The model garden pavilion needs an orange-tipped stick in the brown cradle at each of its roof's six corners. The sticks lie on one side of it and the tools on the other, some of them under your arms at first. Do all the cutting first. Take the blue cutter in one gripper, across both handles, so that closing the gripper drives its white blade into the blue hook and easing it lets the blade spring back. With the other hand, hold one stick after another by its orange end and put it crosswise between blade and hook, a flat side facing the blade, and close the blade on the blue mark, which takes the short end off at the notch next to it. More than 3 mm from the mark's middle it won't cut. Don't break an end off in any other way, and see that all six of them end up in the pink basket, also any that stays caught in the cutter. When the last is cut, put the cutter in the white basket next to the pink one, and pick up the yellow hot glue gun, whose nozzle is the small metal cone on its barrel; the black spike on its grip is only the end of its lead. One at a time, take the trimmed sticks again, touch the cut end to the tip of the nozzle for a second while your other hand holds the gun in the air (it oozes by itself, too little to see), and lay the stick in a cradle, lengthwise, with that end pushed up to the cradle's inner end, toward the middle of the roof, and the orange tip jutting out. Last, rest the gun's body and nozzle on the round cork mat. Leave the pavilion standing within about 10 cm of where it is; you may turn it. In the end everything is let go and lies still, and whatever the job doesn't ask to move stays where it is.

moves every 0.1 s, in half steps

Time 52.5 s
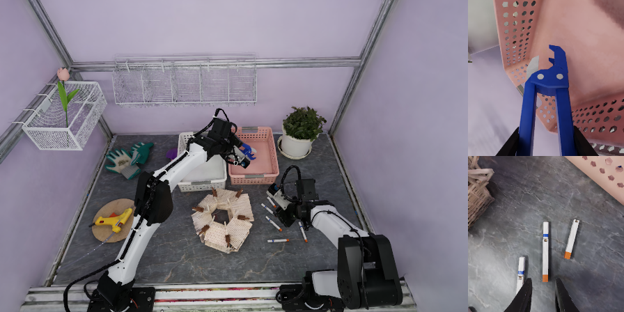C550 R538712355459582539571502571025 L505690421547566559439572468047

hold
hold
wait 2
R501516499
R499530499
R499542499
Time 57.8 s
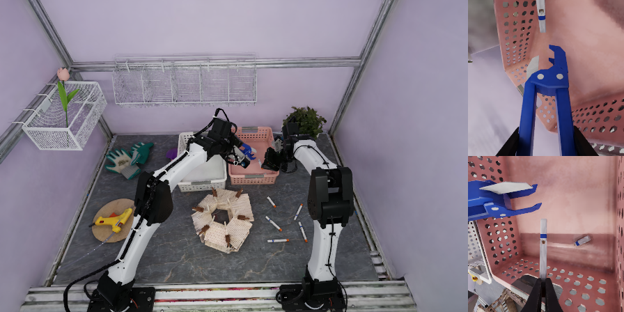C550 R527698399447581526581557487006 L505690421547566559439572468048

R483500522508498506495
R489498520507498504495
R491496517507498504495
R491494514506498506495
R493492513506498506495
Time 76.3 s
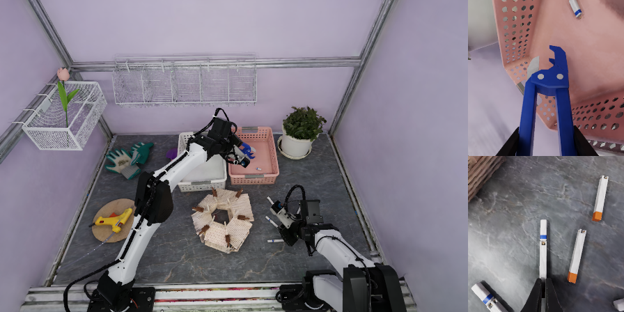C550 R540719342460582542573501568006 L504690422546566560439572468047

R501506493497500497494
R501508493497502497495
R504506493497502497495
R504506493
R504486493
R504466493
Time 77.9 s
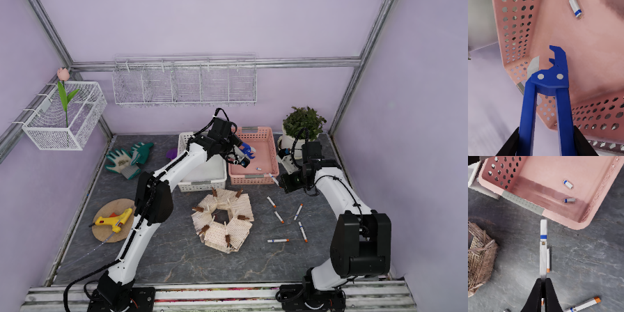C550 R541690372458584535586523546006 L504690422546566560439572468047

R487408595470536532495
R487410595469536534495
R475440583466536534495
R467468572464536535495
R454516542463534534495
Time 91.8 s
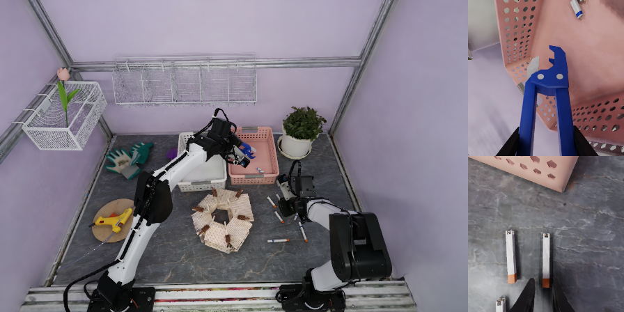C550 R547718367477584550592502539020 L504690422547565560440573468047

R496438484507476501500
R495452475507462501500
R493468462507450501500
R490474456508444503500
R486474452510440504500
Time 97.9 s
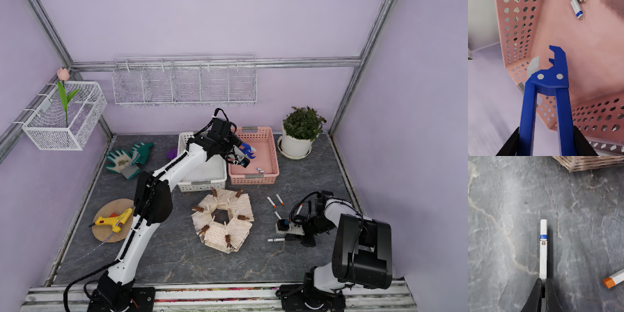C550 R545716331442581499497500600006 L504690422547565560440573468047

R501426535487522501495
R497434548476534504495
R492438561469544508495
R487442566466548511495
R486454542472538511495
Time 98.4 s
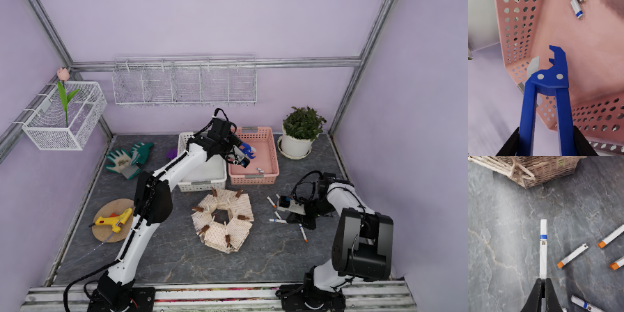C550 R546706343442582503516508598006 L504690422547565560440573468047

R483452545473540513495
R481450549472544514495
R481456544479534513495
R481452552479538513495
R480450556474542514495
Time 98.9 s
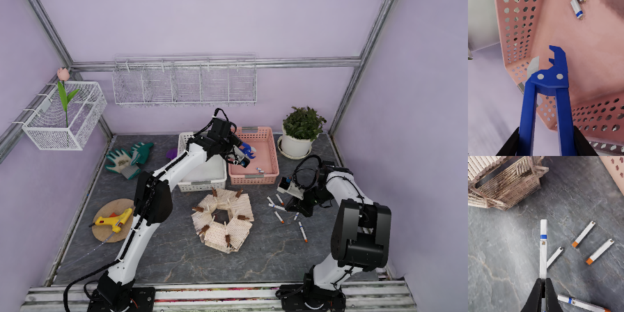C550 R545700353440580506536521591006 L504690422547565560440573468047

R481454549480534511495
R481452555479538513495
R480450559476542513495
R481458549480534511495
R480454556479536513495
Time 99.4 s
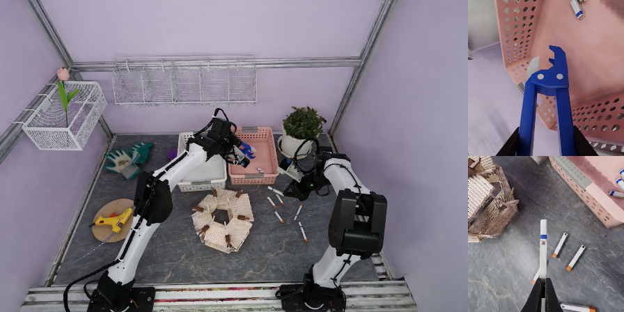C550 R544695364439579510554531578006 L504690422547565560440573468047

R478452561477540514495
R481456552482532513495
R480454556482536513495
R478450561477540514495
R480456551483534511495
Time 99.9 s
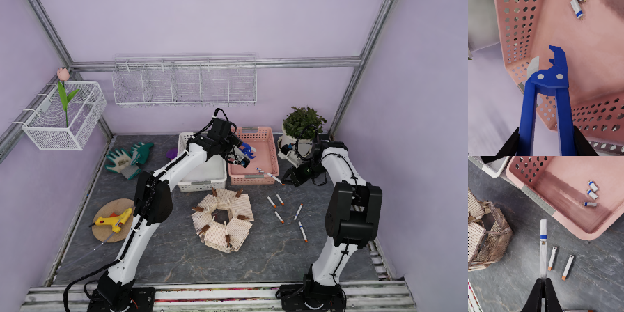C550 R543689376439578514567541561006 L504690422547565560440573468047

R480454559482536513495
R480452562479540513495
R481456555483532511495
R481456558482536510495
R483454559477540511495
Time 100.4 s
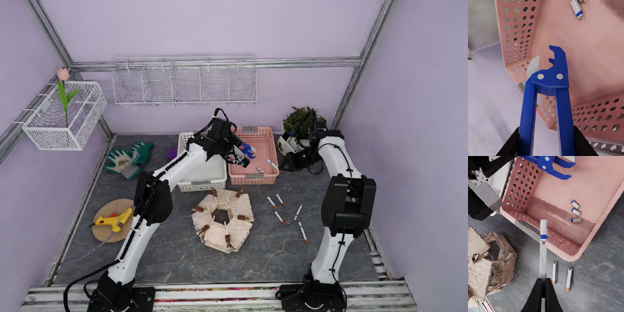C550 R541684386439577518575549544006 L504690422547565560440573468047

R485460551483532508495
R477482545480536508495
R469504534476540510495
R452526539474546508495
R446540545479548507495
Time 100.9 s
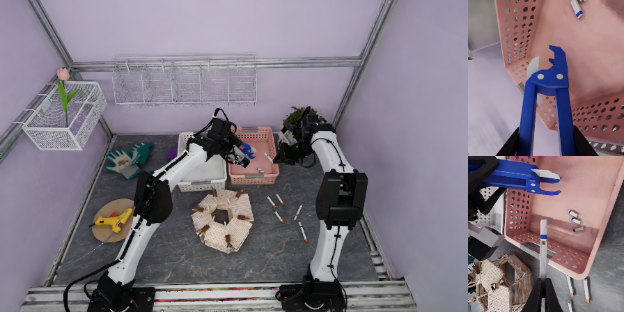C550 R535684394439577520579559516006 L504690422547565560440573468047

R460532536486540503495
R470530538489538503495
R477522542494536503495
R479520538496530501495
R477522534500522500495
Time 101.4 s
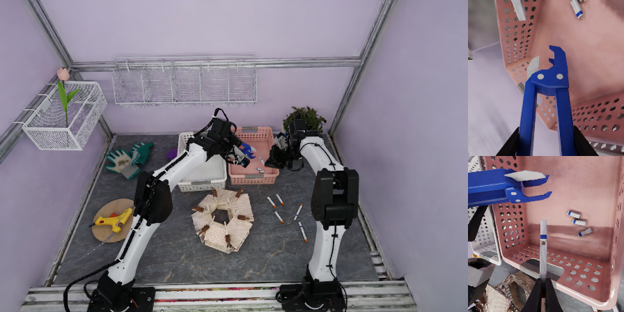C550 R529692397442578523579561494006 L504690422547565560440573468047

R481518532503514500495
R484516530504510499495
R487512530506506497495
R490508524506504497495
R490506521507504499495
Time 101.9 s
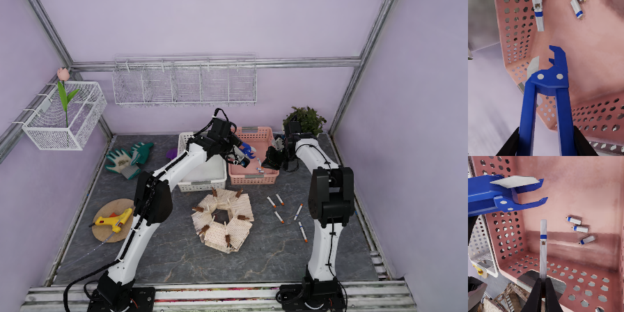C550 R527696399443578524579561490006 L504690422547565560440573468047

R489506520507504499495
R487508521507504499495
R487508521507502499495
R489504520506502497495
R491500517506502497495
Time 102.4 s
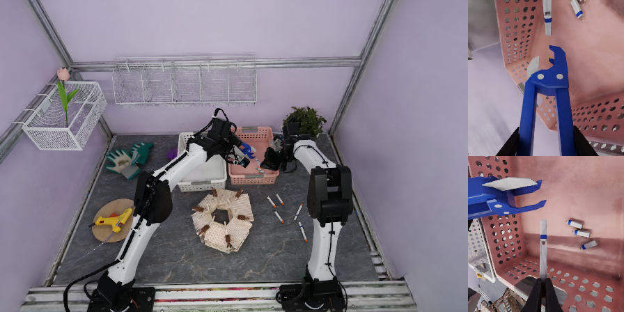C550 R525698400443578525579561490006 L504690422547565560440573468047

R493496516506502497495
R496492516507502499495
R496492516507502499495
R496494516507502499495
R496494513506502497495
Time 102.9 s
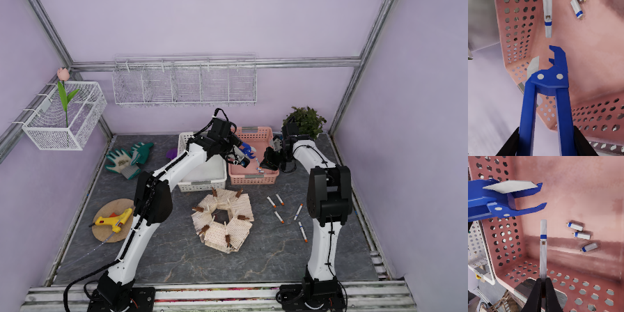C550 R525698401443578526579561490006 L504690422547565560440573468047

R496494510
R499494507
R500494506
R501494504
R501494504
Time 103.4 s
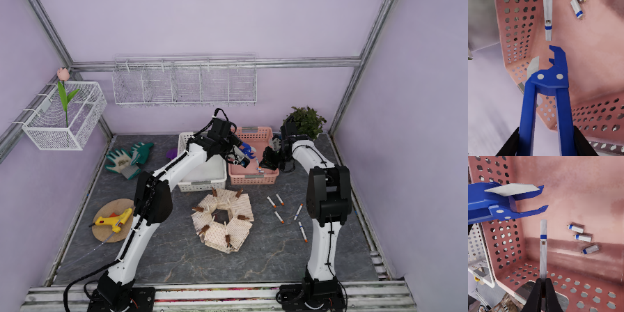C550 R525699401444578527579560490006 L504690422547565560440573468047

R501494504
R500494503
hold
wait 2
R500500500 L504500496499502499500
R501500501 L507500490497506497500
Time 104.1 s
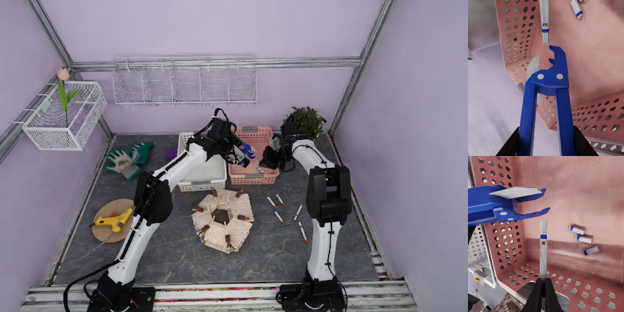C550 R525698402444578527579560491006 L504690422547565560440573468047

L514502483493510496500
L517504478492512494500
L519504473490514493500
R501504499 L517504475490514493500
R501504499 L514504477490512493500
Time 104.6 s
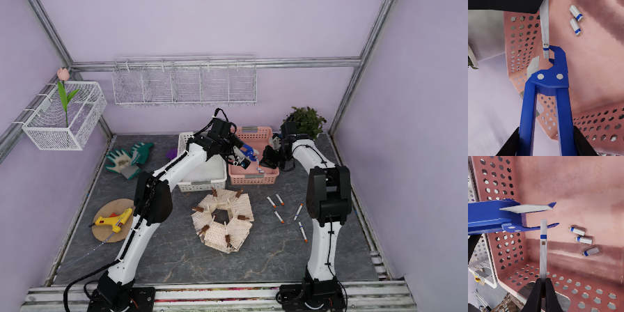C550 R525698402444578528579560491006 L507690419553566554440574469047

R501504499 L513506476489512494500
L513506476490512496500
L511504477490510496500
L511502480493510496500
L510502482493508496500
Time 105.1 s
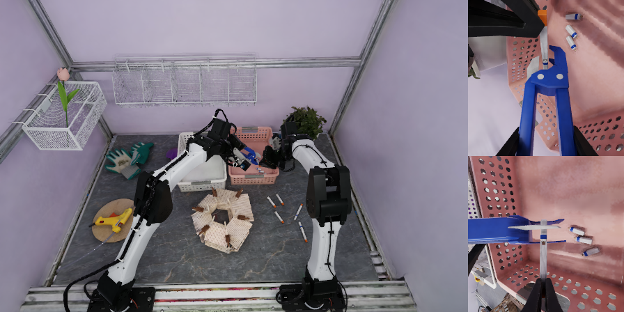C550 R525698402444578528579560491006 L508691416557567548440574468047

L507500487496506496500
L504500490497504497500
L503500492
L501502493
L501502493
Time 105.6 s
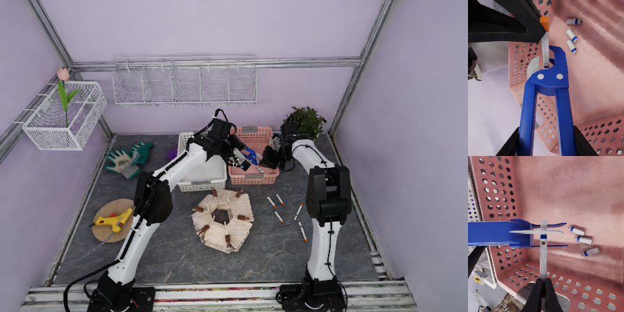C550 R525698402444578528579560491006 L509691415558567546441574468047

L501502493
L503498494
L501492499
L500488500
L500488500
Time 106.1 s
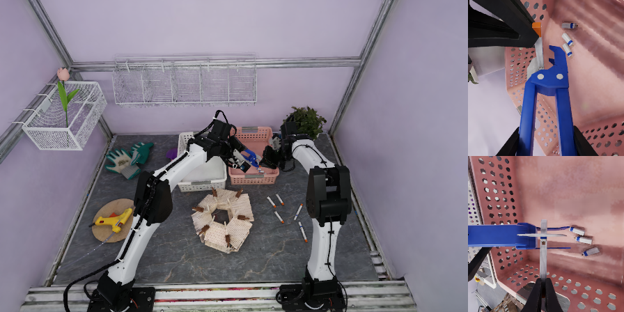C550 R525698402444578527579560491006 L509693414559567545440573468047

L500488500
L501488501
L501490501
L501494501
L499496501
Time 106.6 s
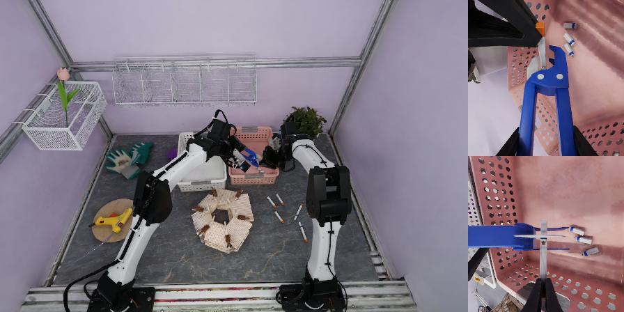C550 R525698402444578527579560491006 L509692414559567545441574468047

L499496501
L500496500
hold
hold
hold
hold
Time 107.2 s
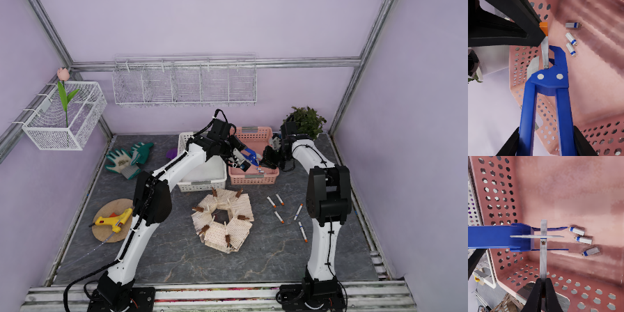C550 R525698402444578527579560491006 L509691414559566546441574469047

L500502500499500501482
L500502500499500501482
L500502500497500500489
hold
hold
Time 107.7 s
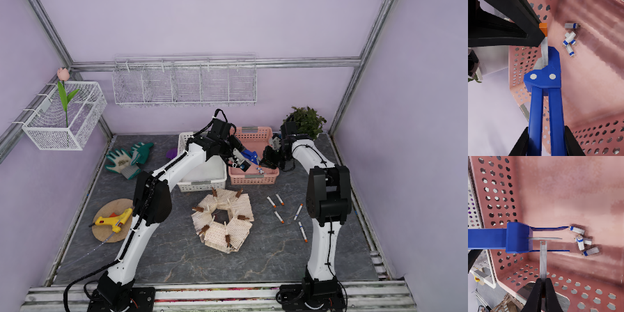C550 R525698402444578527579560491006 L509691414559567545441574468031

hold
L503504503500500500515
L503504503501500499515
L503508503500500500508
L501514501
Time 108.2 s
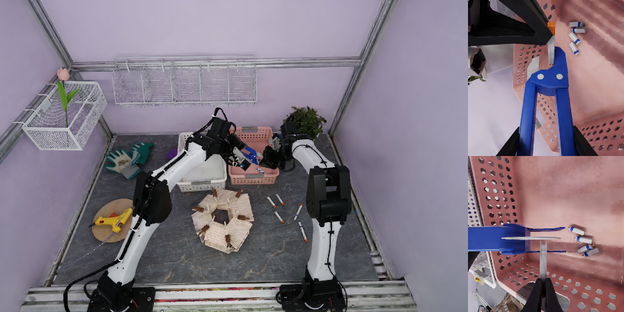C550 R525698402444578527579560491006 L509689414560566546441575469047

L499516501
L499516501
L500516500
L500516500
L500516500
L499514501
L500514500
L500512500
L500506500
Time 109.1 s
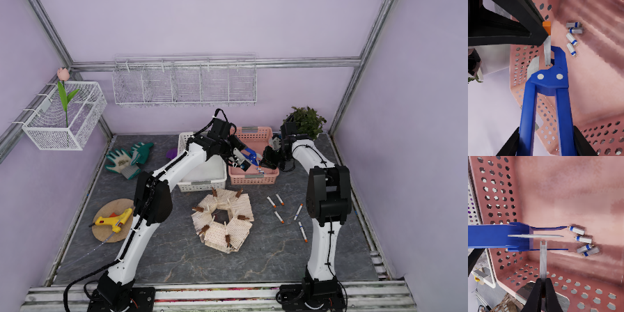C550 R525698402444578527579560491006 L509691414559567545441574468047

L497502500
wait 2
L494496508506496503500
L487494518508490506500
R506478497 L483494525511488506500
R511458497 L480494528513486507500
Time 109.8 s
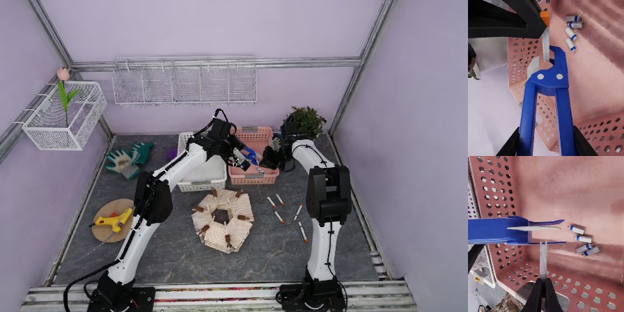C550 R525698402444579526579560490006 L508691416557567548441574468047

R513446470507494493495 L483492525511488506500
R513434448516490487495 L484496521510488507500
R512434435518488487495 L486496517508490506500
R515428427523486483495 L487496515507492504500
R516432428527484482495 L489496514507492504500
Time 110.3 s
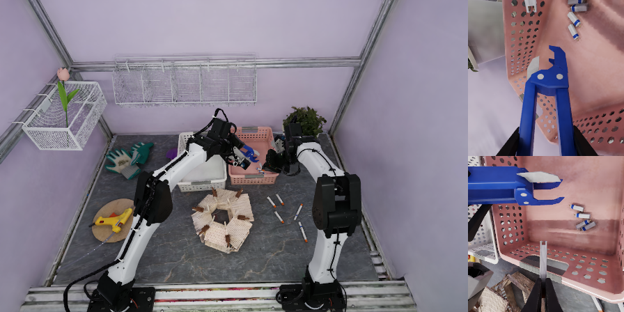C550 R526692393446580526582557496006 L507690418554566552440574468047

R515442421526484478495 L489496514507492504500
R510454436521486482495 L490496513507494504500
R515460438523484480495 L490496513506494506500
R523466432523484478495 L490498513506494506500
R529470418524482476495 L489496514506492506500
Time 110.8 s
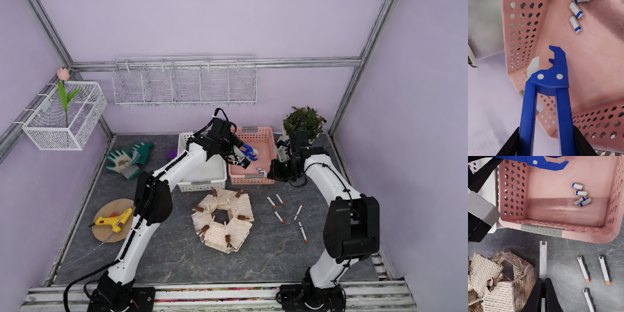C550 R530686376451582530587548511006 L506690419551566555440574468047

R524466439523486480495 L489500511504494504500
R526486444523484480495 L489502511504494504500
R530512445521484479495 L490502513506494506500
R537534432523484478495 L489500514506492506500
R531518455523486480495 L490500513506494506500
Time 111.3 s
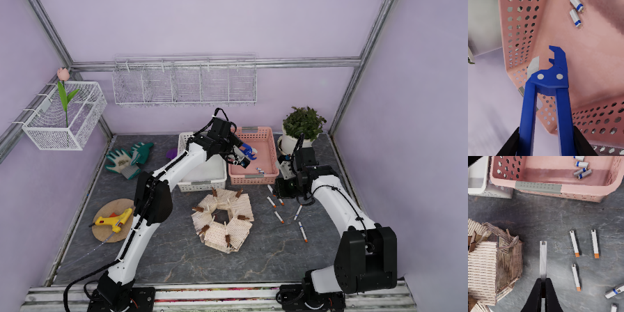C550 R534690361456584531589538524006 L505690420549566557440573468047

R529514466528486480495 L491500511504494504500
R527520473531486480495 L493500510504496504500
R530538456531484478495 L494500508503496503500
R527524471527488482495 L494500508
R521524479530488482495 L494500508
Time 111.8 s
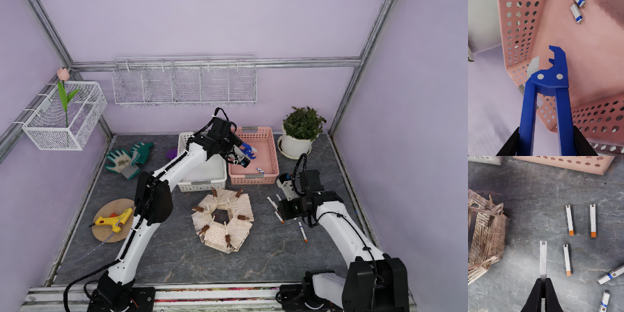C550 R538699350460585535589527537006 L505689421548565558440573468047

R517532483531486480495 L494502506
R516548470531484478495 L496502501
R514532483527488482495 L497502500
R510526490530488482495
R507522496530488485495
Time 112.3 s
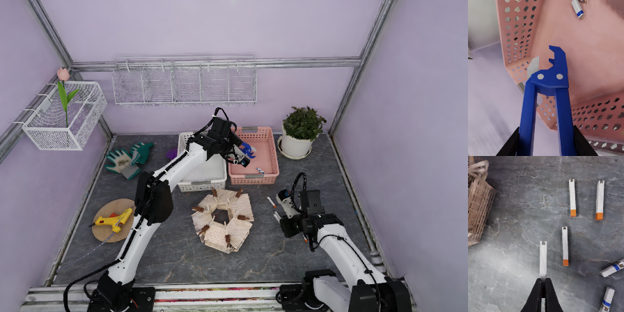C550 R541710342465584541588514546006 L504690422547565559439573468047

R507526490527488485495
R507518496524490487495
R506512506523494489495
R503508511520496492495
R503508511517498492495
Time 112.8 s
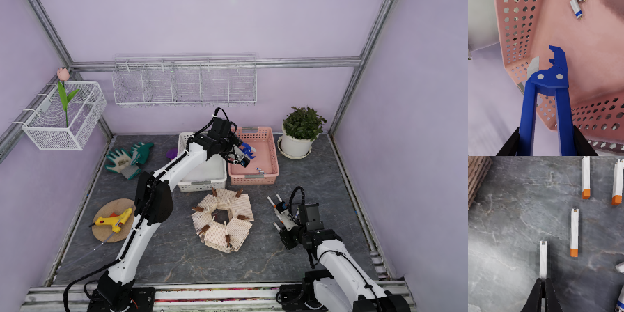C550 R541717337467583544585506552006 L504690422547566559439572468047

R503504514516498493495
R503502517514500494495
R503500517513500496495
R503504517511500497495
R503504514511500497495
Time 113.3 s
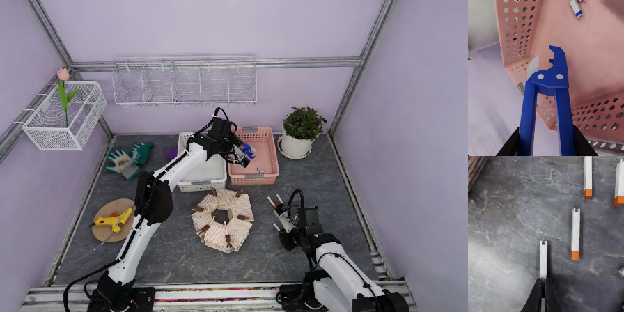C550 R541719338467582547585503553006 L504690422547566559439572468047

R503502511509500497495
R504502507506502497495
R504502504
R504502501
R504502501
